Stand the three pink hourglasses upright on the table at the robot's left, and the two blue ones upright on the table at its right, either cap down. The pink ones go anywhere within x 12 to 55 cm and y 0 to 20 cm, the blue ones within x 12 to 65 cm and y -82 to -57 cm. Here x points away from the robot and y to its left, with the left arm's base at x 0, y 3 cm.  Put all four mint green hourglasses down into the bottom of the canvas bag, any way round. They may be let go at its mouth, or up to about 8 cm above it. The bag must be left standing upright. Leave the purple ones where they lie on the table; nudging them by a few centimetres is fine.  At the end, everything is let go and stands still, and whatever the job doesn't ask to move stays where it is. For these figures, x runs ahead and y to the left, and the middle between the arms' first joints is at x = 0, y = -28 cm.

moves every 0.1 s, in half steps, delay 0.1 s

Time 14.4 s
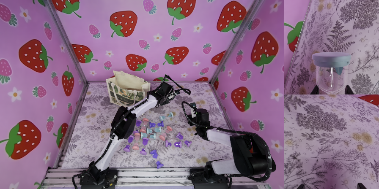C550 R588702374508558581594468514062 L542688404533569564536554424032

R395488451455454460500 L469308487524476454490
R400490447454454458500 L462312487521476456490
R402490446456454457500 L448314490521474456490
R403492448455454455500 L437312489520474454490
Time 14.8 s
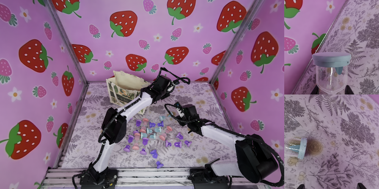C550 R566696370496571570579459545062 L539663402539556573552552432032

R409500447454454453500 L415322495520472454490
R413502447454452453500 L394332503519472453490
R418500447456452452500 L375354513521472452490
R421498448457450454500 L365372516522474449490
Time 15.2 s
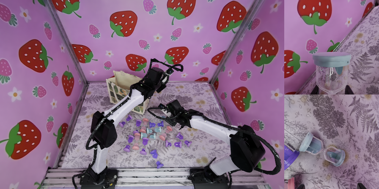C550 R546693365493583555556457571062 L528642401539544581568545442032

R422500447457448454500 L360394520524476450490
R427502447455446455500 L363404521528478448490
R436508447454446456500 L364418523531482449490
R447514448453444454500 L365424525534484447490
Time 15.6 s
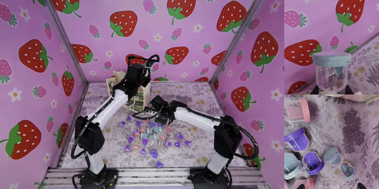C550 R529691362496592540527462589062 L503635406533533589583534457032

R474522453454448458500 L365432525539484447490
R494526456457452459500 L368436523542484446490
R515538463466464468500 L392436516545486446490
R520544472474476475500 L413432510547488450490
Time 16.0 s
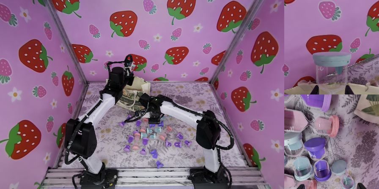C550 R520693360503597525500475597062 L479638413526520595594519471032

R522542476480484483500 L448420499548492456490
R517538480485490487500 L470416493544494463490
R515530481488494490500 L486420489539496470490
R513524482489496492500 L490430489530496476490
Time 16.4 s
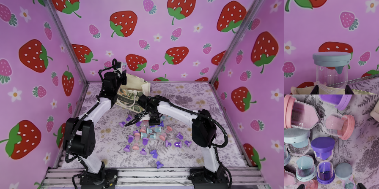C550 R521697358507598520492481598062 L470636415522504598597506478032

R511518486491496491500 L490444489523496484490
R511516486492498493500 L490454489516496488490
R511516486492498493500 L493464490513496491490
R512516488492498493500 L493468490512496492490
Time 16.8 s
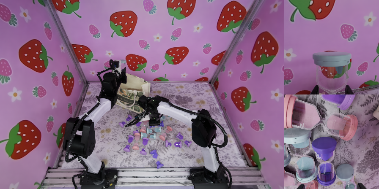C550 R521698358507598520491481598062 L470632415522496598598502479032

R513514487491498491500 L493470490510496493490
R513514487491498491500 L493470490510496493490
R513514487491498491500 L493472490511498495490
R513514487491498491500 L493472490511498495490
R513514487491498491500 L494472492509498496490
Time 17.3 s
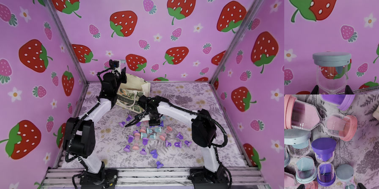C550 R521698358507598520491481598062 L470632415521495598598501479032

R513514485491498491500 L494472492509496496490
R513510487492498493500 L494470492509496496490
R510504488493498495500 L494470492509498496490
R509502491494500496500 L494470492509498496490
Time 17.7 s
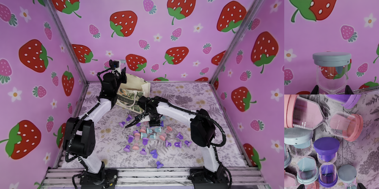C550 R521700358509598518490483598062 L470632415521495598598501479032

R506502490 L494470492509498496490
R507500492 L494470492509496496490
R505500493 L492470493509496496490
R505500493 L494472492509498496490
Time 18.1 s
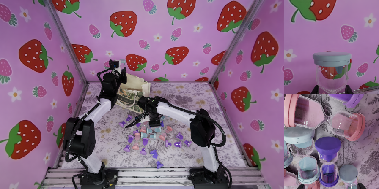C550 R522700357509598517490484598062 L470632415521495598598501479032

R504500494 L494472492509498496490
R504500494 L494472492509498496490
R504500494 L494472492509498496490
R504500494 L494472492509498496490
R504498494 L494476492507498496490
R502498495 L494478492507498496490
R502498495 L494480492505498497490
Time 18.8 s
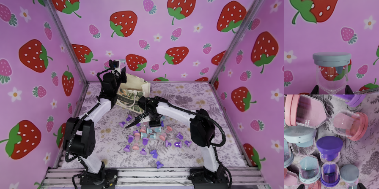C550 R522700357510598516490485598062 L470631415521493598598501479032

R501498497 L494480492505498497490
L494480492505498497490
L494480492505498497490
R501512502500500500481 L494488492505498497490
R501526506500502500481 L494494492505498497490
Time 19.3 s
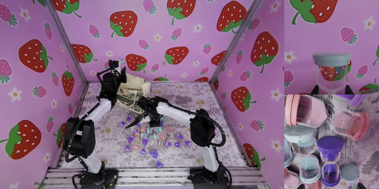C550 R522700357510598516490485598058 L470631415521493597598501479032

R500540509500502500489 L494502492504498496490
R501552511 L495506494504498496490
R504550512 L495504494505498497490
R502542513 L496504496505498497490
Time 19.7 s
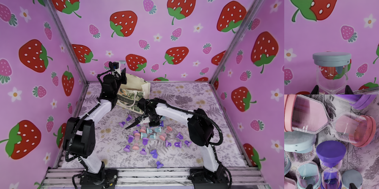C550 R522705357511598516490485598043 L470633414521493597598501479032

R502534513 L496504496505498497490
R499532512 L495504498
R501534511 L496504500
R502534508 L496502500
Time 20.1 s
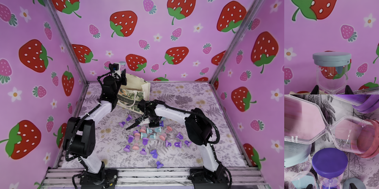C550 R522710358510598516490485598043 L470634413521492597598501479032

R502536508 L496504500
R504538509 L496506502
R504534509 L496506502
R504530507 L496504502
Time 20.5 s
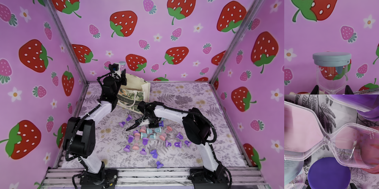C550 R521715359510598516490485598043 L470634413521491597598501479032

R504520504 L496504502
R504514503 L496504502
R504506500 L496504502
R506500499 L496504502
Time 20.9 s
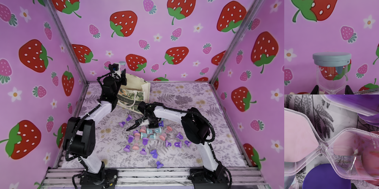C550 R521716360510598517490484598043 L470634413521490597598500479032

R506500499 L496506502
R506500499 L496506502
R506500499 L496506502
R506500499 L499504503
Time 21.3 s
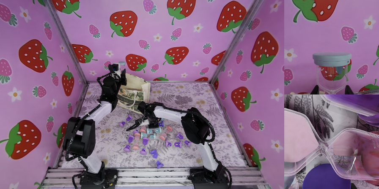C550 R521716360510598517490484598043 L470634413521490597598500479032

R506500499 L499506503
R506502499 L499506503
R505502497 L499506503
R505500497 L499506503
R504500498 L499506503
L499506503
L499506503
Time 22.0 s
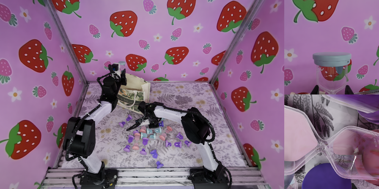C550 R522717360510598516491485598043 L470634413520490597598500480032

hold
hold
hold
hold
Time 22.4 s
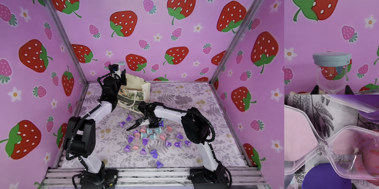C550 R522717360510598516491485598043 L470635414520490597598500480032

R501500497500500500460 L499498498500500500530
R502500499500500500460 L500500500500500500530
R502500499500500500465 L500500500500500500527
R502500499500500500465
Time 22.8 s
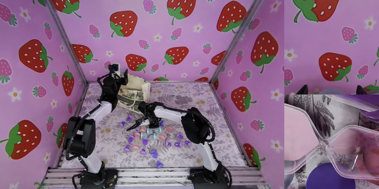C550 R522717360510598516491485598035 L469634413520489597598500480061

R502500499500500500465 L500506500
L500508500
L500508500
L500508500
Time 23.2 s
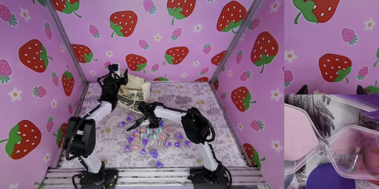C550 R522717360510598516491485598035 L469634413520488597598500480061

R502478499 L498490496
R502458499 L499470494
R502428499504504503490 L497458472490504507500
R499400503509510509490 L498442452486508512500
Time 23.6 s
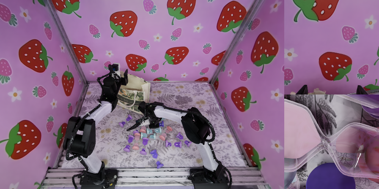C550 R523716359512598514491487599035 L469635414520491598598500480061

R508384521525522523490 L510444430477516521500
R519380533537534535490 L527458420470522529500
R547396546545544540490 L551498414461530535500
R562414561546548544490 L567538411454534538500
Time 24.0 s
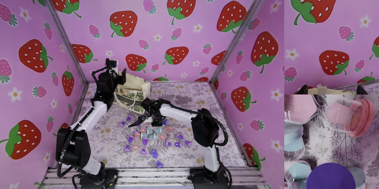C550 R527704358506598520500480598035 L469626405524501597597504476061

R574428577551550544490 L580566404449538541500
R580430590554550545490 L588568398452540542500
R585428594557548548490 L585560393455540540500
R587424599560546548490 L579550389459542538500
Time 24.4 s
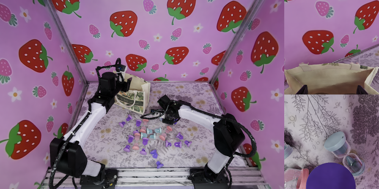C550 R545699363498594534528468590035 L480634394536527589590513459061

R592424600562544549490 L575548389460542536500
R593424601564542548490 L571548391460542536500
R593424601564540548490 L568552395461544533500
R594422603567538549490 L566558400461544533500
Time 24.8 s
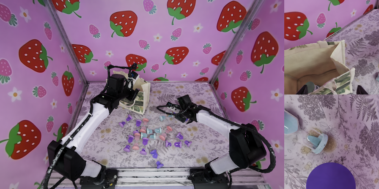C550 R566697372495584553556458571035 L492642380545549574578517440061

R595418605569538548490 L563572411459544534500
R596416604572536547490 L562586418455544536500
R601410604574536546490 L558592424454544534500
R604406605575536543490 L554590429453544532500
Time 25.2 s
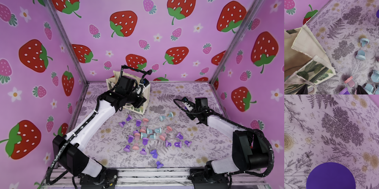C550 R586697381496571570578459546035 L502651370549568554563515424061

R607408603575534543490 L554590433454544529500
R608418600574534541490 L553590436455544527500
R606424592573534540490 L555594439455544527500
R604418589573534540490 L554596442453544526500
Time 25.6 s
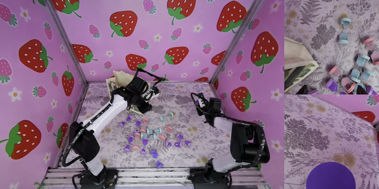C550 R606695391503553585593467517035 L511666364545584530547506412061

R595416583577536538490 L556596446453544526500
R587414577576536536490 L551596446452544524500
R564414566574534532490 L546588444450544525500
R550410556571534527490 L539582443450542525500
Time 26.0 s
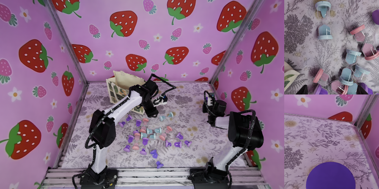C550 R621698398513538592599484493035 L521683362536593504530493405061

R536414545564528517490 L523560444452538524500
R525426537557524512490 L507546438453536523500
R517438530547516505490 L494534434460528518500
R512446525538510501490 L488532430466520512500
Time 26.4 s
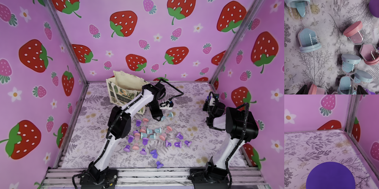C550 R626698402522525594598497478035 L527696362526595485517480403061

R506442521533506499490 L485526429473514509500
R504438521530504498490 L492524439479512506500
R503438519528504497490 L497508453485510501500
R503444519525504496490 L503490465490508498500
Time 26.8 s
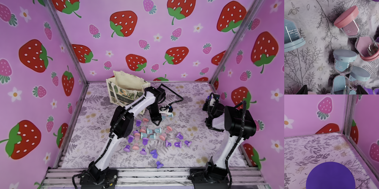C550 R626698403523521595597499477035 L525702357519595476514473405061

R503446519523504497490 L503484470490506498500
R503448519523504497490 L503478470490506498500
R503448519523504497490 L502478468490506498500
R503448519523504497490 L502478468490506498500
R503448519523504497490 L502478468490506498500
R503448519523504497490 L502478468490506498500
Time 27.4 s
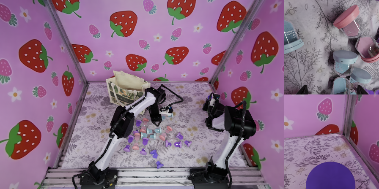C550 R626698403524520595597499476035 L525703357519595475514473405061

R502450517523504497490 L502478468490506498500
R503454514519502497490 L499480471490506498500
R502466508514502497490 L497480477493504499500
R503476505510500497490 L496482488
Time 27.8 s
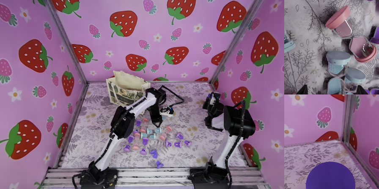C550 R626694404525514596597500475035 L526703354519594472512469406061

R501478506508500498490 L496484493
R501480506508500498490 L497484495
R500480504508500498490 L498484496
R500480504508500498490 L498484496
R500480504508500498490 L498484496
R500482504508500498490 L498484496
R500482504508500498490 L498484496
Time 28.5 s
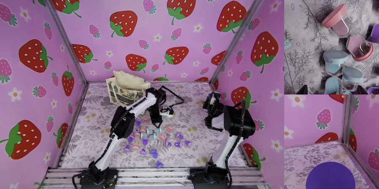C550 R627693404525513596597500474035 L526703353519594471512468406061

R500484504506500499490 L499486498
R500488504 L499486498
R500488504 L499486498
R500488504 L499486498
R500488504 L499486498
R500490504 L499486498
R500490504 L499486498
